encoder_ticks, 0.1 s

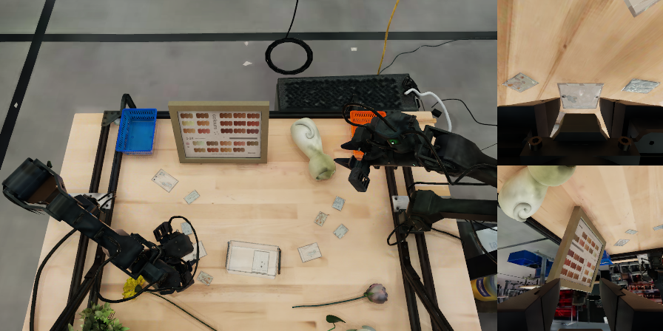R joints -24 47 51 -45 0 1, 109 -225 251, 32 67 -67, -90 43 0, 36. L joints -33 94 36 -11 -32 -54, -93 165 33, 27 -55 -79, 89 45 0, 44. Camera -275 -10 1047, 40 2 -91, 1 -100 -1
1773,2583,2623,1539,2051,2061,36,1676,3119,2462,1920,1679,1429,44

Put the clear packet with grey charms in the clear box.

1773,2583,2623,1539,2051,2061,36,1689,3056,2559,1730,1699,1330,0
